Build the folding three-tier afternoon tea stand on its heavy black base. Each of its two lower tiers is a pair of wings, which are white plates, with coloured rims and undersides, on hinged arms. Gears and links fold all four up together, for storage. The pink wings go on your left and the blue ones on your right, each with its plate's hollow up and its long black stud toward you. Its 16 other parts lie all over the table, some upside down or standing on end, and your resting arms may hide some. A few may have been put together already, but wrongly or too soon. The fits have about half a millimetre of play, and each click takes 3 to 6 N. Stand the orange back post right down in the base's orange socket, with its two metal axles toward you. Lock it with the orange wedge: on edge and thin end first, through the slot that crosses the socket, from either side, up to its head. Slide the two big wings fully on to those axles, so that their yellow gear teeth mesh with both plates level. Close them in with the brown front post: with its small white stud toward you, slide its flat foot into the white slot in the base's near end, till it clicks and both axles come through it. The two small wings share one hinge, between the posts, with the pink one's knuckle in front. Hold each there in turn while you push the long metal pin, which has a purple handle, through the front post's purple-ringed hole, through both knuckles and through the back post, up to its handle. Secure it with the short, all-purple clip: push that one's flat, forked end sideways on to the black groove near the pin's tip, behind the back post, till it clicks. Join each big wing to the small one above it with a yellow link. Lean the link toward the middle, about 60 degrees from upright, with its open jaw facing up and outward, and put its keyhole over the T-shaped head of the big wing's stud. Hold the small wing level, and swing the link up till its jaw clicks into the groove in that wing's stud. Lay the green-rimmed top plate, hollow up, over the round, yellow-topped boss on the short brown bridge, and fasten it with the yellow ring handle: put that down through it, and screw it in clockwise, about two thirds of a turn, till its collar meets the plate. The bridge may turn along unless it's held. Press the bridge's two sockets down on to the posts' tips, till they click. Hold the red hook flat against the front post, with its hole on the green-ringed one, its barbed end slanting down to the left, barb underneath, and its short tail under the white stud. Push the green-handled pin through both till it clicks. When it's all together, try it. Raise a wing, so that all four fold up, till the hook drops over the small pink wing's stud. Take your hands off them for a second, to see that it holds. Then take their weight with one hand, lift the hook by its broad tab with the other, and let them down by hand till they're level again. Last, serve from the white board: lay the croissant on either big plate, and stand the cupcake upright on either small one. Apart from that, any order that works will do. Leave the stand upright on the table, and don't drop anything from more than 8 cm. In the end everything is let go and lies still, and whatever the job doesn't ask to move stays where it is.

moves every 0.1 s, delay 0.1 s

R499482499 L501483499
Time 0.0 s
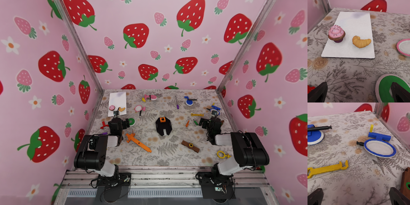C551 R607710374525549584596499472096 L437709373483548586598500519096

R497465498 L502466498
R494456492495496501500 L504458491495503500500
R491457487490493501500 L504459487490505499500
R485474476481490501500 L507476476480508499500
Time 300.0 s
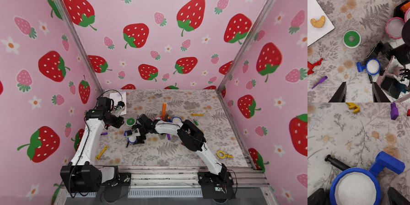C551 R462720340428568487469485594091 L449675349522589539590498456039

R500503499
R501502501
R501501502
hold
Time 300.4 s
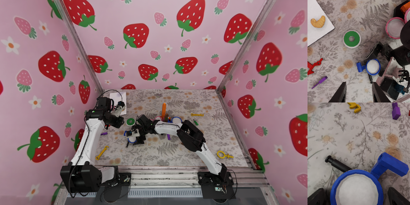C551 R462721339428569487468485594091 L449675349522589539590498456039

hold
hold
R500501500500500500460
R501501500500500500460
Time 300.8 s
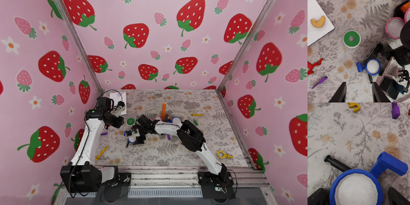C551 R462721339429569487469485594082 L449675349522589539590497456039

R500501500500500500460
R500501500500500500460
R501501500500500500460
R501501500500500500460
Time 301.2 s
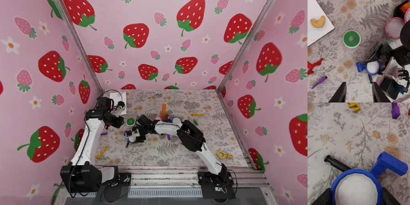C551 R462721339429569487469485594069 L449675349522589539590497456039

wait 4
R502490500 L498497498502499498500
R503478501 L496493496504499496500
R511466500506500497490 L495490493506498493500
R517454498512498496490 L494488490507498492500
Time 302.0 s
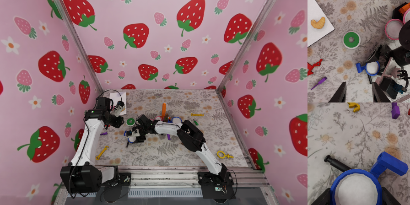C551 R462721339429569487469485594069 L449674349523588541590496457039

R517453498513498497490 L497493491505499493500
R519446498517497497490 L499495490505499492500
R521448497520496496490 L499496490505499490500
R520460495517497495490 L499497490504499492500
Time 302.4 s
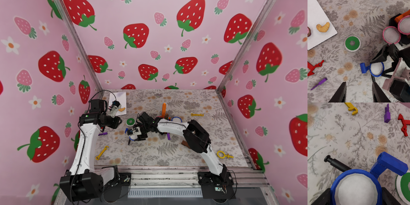C551 R466710340432573495468475591069 L447670347528583548591493459039

R519457495519496494490 L500492489507499489500
R519453497522496493490 L501491488509499487500
R517452497523496493490 L501491485512497483500
R514450497522496494490 L505490485515497481500
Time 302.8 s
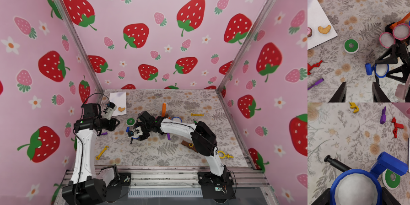C551 R471702339436577506463462585069 L445668344534576555592486462039

R510453499519497496490 L511492487516497479500
R508457501517498496490 L515494490517497477500
R506460502515498497490 L520497493517497476500
R505460501514499499490 L522499495517497476500
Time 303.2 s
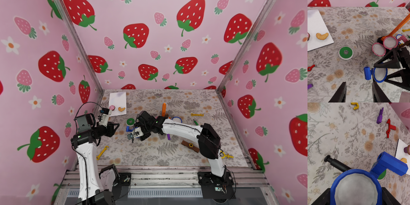C551 R472695339441579517457452576069 L446667339543559568590475464039

R504460500512499500490 L522500497517497478500
R504461499510499501490 L520500500516496479500
R503464500508499502490 L513496502512497485500
R503465500507499502490 L511496504510497486500
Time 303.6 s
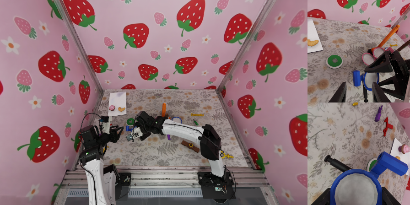C551 R473692339444579522455447572069 L453670336549538578586464463039

R502466500507499502490 L509495504509497488500
R501466499506498503490 L509499502507498490500
R501467498506498503490 L504498502505497493500
R502469498505499503490 L499497504503497496500
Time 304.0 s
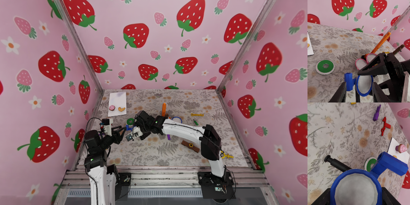C551 R473690340444579525454446570069 L457670336553527581582458461039

R502469498505499503490 L498499503502497498500
R501467498505499503490 L497501503
R501467498506499504490 L498503502
R501467498506499504490 L498504502
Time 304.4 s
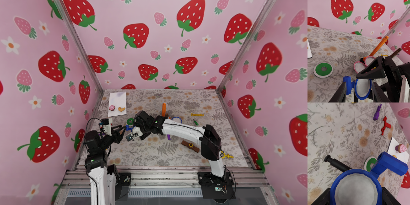C551 R473689340445580525453445569069 L457668336553523582581457460039

R501468498505499503490 L498504501
R501468498505499503490 L498502501
R501467498505499504490
R501469498505499503490
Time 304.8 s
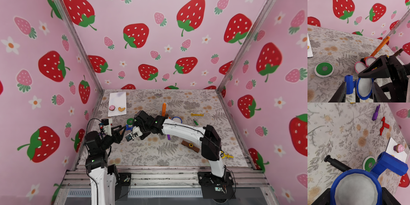C551 R473688340445579527453444568069 L456669336551523582581456462039

R502470498505498503490
R502469498505498503490
R502469498505499503490
R501469498505499503490
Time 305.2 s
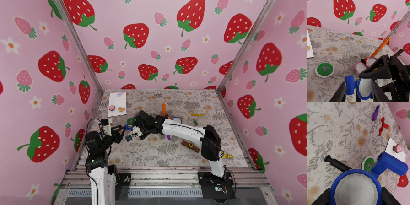C551 R473688339446579527452444567069 L456669337551523583582457462039

R501468498506499504490
R501469498506499504490
R502469498506499503490
R502468498506499503490
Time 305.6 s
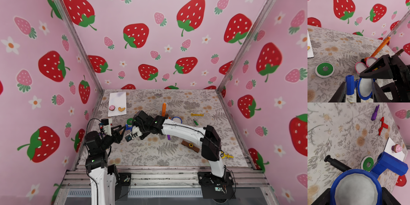C551 R472687339446579529451443566069 L456669337551523583582457462039

R502467498505499504490
R502467498505499504490
R502468498504499504490
R502468498504499504490
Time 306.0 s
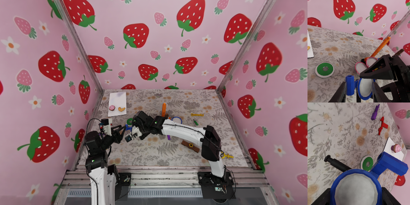C551 R472687339446579530451442565069 L456669337551523583582457462039

R502468498504499504490
R502469498504499504490
R501472498503499504490
R501481499502499503490
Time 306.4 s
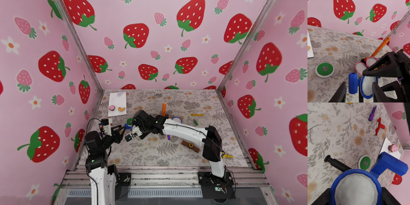C551 R473682339445577531452440564069 L456669337551523583582457462039

R500494500
R501505500
R500509500
R500508500
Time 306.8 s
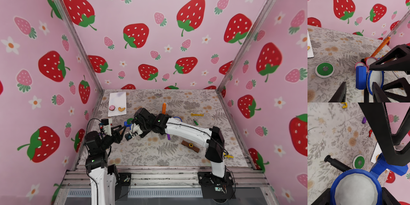C551 R473677339442575532453437562069 L456669337551523583582457462039

R499507500
R499507500
R499507500
R499507500
R499507500
R499506500
R500506500 L504500505
R500506500 L506500509
R500504500 L506499511
R500502500 L502499513
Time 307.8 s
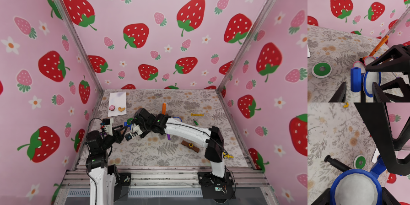C551 R473678339443576532452438562069 L458670337553524581580456460039

R500502500 L500498513501497501500
L500498513501497501500
L499497511501498501500
L499497511502498501500
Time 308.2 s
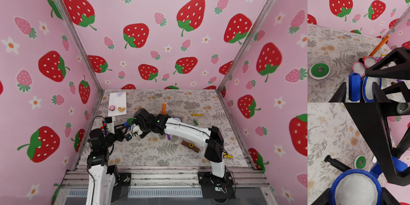C551 R473679339443576531452438563069 L460670339554525581580455461039

L500496511503498501500
L501496511503498501500
L500496509503498501500
L498497507502497501500
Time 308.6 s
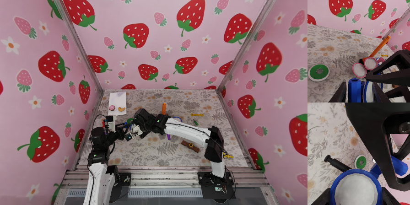C551 R473679339443576531452439563069 L461671341554525581580455460039

L497497506502497501500
L498497505
L498497504
L498497504
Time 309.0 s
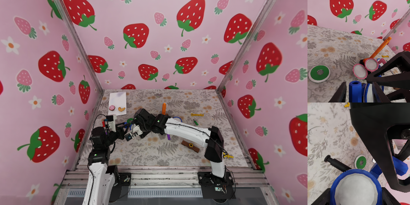C551 R473679339443576531452439563069 L461670342553525581581456461039

L498498503
L499498502
hold
hold
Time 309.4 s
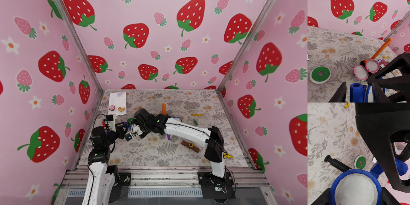C551 R473679339443576531452438563069 L460670343552524582581456462039

hold
L500499500500501500461
L500499500500501500461
L501499499501501500483
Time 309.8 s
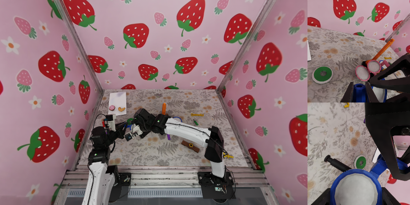C551 R473679339443576531452438563069 L460670343550525583582457463017

L503498498501502499484
L503498498501502499484
L502498498501502500484
L502498498
L503498498
L503498498
L503498498
L503498498
L503498498
L503498499
L502499499
L502499499
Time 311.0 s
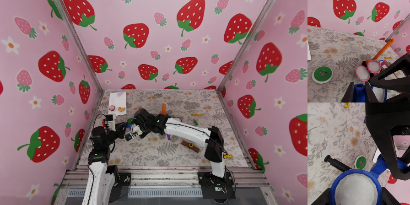C551 R473679339443576531452439563069 L460670343550525583582457463017

L502498499
L502499499
L502499499
L502499499
L502499499
L502499499
L502499499
L502499499
R500500500500500500524 L502499499
R500500500501500500524
R500500500501500500521
L493502505499495501490
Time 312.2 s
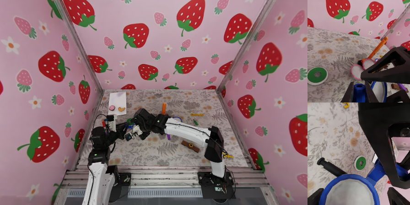C551 R472679339443576531452438563091 L462669342555523580579456458017

L492503505499494501490
L492503505499494501490
L492503505499495501490
L493502505499495501490
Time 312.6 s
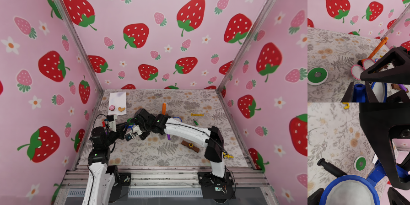C551 R472679339442576531452438562091 L462669342555523580580457458017

R507493497 L494502504499496500490
R511485494 L495501503499496500490
R517476490 L496501502
R522467487 L497500502
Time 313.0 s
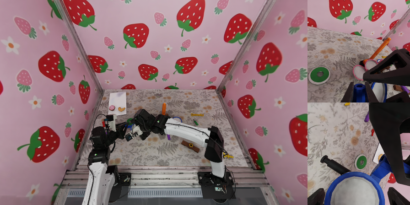C551 R473680339444576532452439563091 L461670343552524582581457461017

R519469488
R513477491
R508490493
R506497494
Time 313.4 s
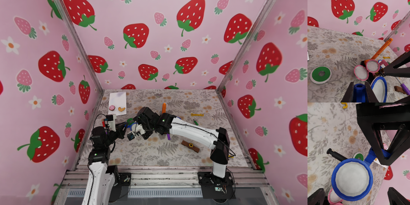C551 R477672337442575533453437562091 L460670343551524582582456462017

R506496495
R505496495
R504495496
R503494497
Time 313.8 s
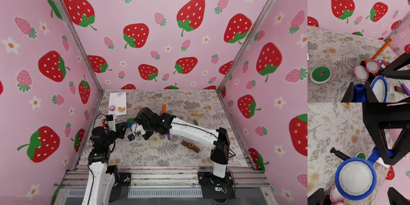C551 R478673337444576532452438562091 L460670343551524582582456462017

R502492498
R501493499
R499495500
R499498500
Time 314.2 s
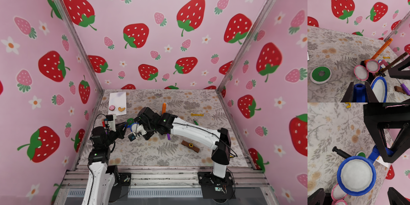C551 R479672336444576532452438562091 L460670343551524582582456462017

hold
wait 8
R499495502498503507500
R500490503496506513500
R500489503495509518500
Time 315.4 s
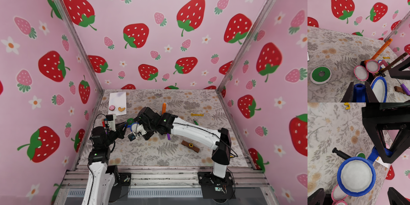C551 R479671335442575531454438563091 L460670343551524582582456462017

R499488504494510521500
R497491506494511524500
R495496507494511525500
R495502507495510524500
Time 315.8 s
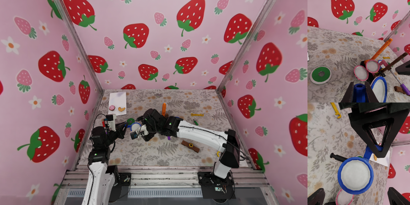C551 R480670335433567533471436571091 L460670343552524582581456462017

R493501507496509522500
R493498507497508520500
R493495507499506518500
R495494506499506516500
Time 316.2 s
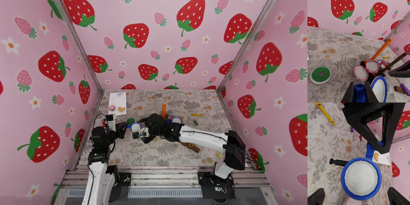C551 R479675335426557535487437577091 L460670343552524582581456462017

R496496505500505514500
R497498505499505513500
R498498504500504511500
R498496504500503508500
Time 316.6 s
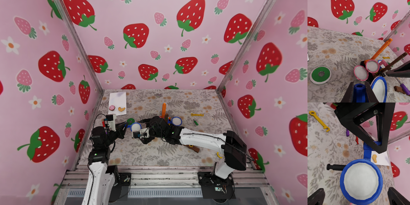C551 R478676335422550537497438578091 L460670343552524582581456462017

R499493504501502506500
R500494504502502505500
R500496503502501504500
R501497503501501503500
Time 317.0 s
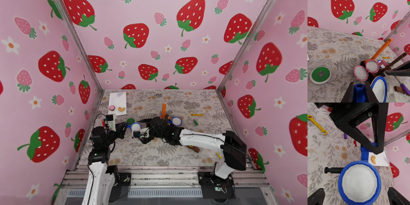C551 R478676335420547537501438579091 L460670343552524582581456462017

R501498502
R501498502
R502500502
R502501502
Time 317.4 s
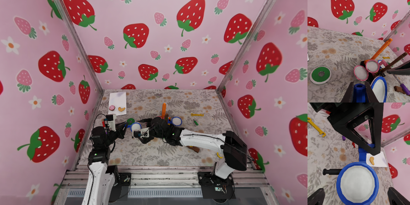C551 R478675336419544538503438578091 L460670343552524582581456462017

R501502501
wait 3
R495504502500500499500
R492506503501501498500
R490506504
R488507506
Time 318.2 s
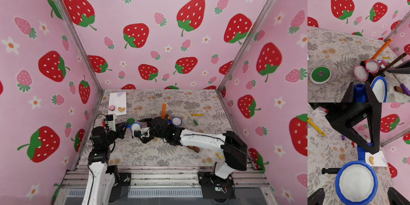C551 R478675336419544539503438578091 L460670343552524582581456462017

R487508507
R487508507
R487508507
R486507507
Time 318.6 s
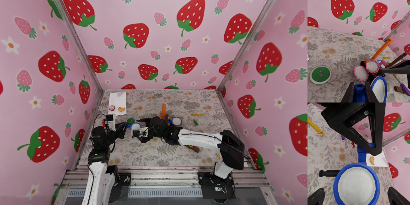C551 R476676337420545539503438578091 L460670343552524582581456462017

R487506506
R489505505
R491504504
R492503504
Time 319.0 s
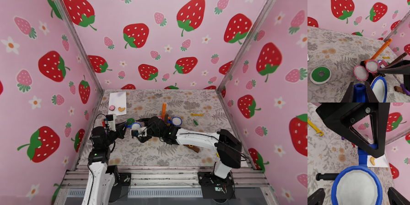C551 R474677338420545539503438578091 L460670343552524582581456462017

R492503504
R492503504
R494503502
R497502500
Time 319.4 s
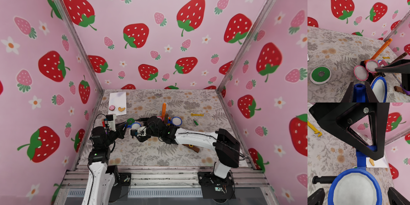C551 R473678339420545539503438578091 L460670343552524582581456462017

hold
hold
hold
hold
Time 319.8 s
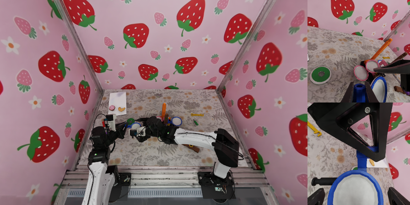C551 R473678339420545540503437578091 L460670343552524582581456462017

hold
R500501500500500500460
R500501500500500500460
R500501500500500500460
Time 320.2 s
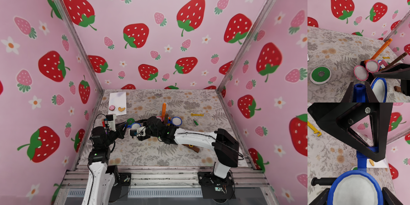C551 R473678339420545540503437578071 L460670343552524582581456462017

R500501500500500500460
R500501500500500500460
R500501500500500500460
hold
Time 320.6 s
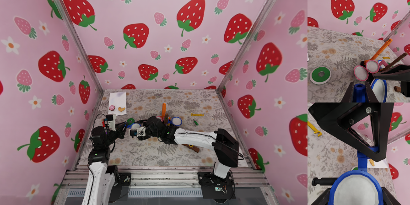C551 R472678339420545539503437578069 L460670343552524582581456462017

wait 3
L500501500500500500519
L501501499500500500519
L500501500500500500517
hold
R501498500
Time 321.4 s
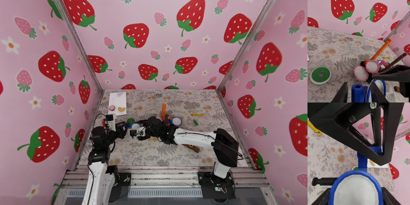C551 R472679339420546539503437578069 L460670343552524582581456462035

R501498500
R501498500
R501498500
R501498500 L496499493
L493498488
L491498485
L493500485
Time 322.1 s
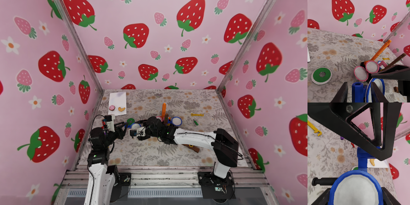C551 R472679339420545539503437578069 L459668342551522583582457462035

L496501486498503501500
L498500487498503501500
L499500488498503501500
L499500488498503501500
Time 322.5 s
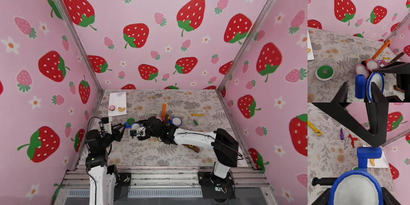C551 R472679339420545539503437578069 L456668338550523583582457462035

L499500488
L499500489
L501501491
L502502494
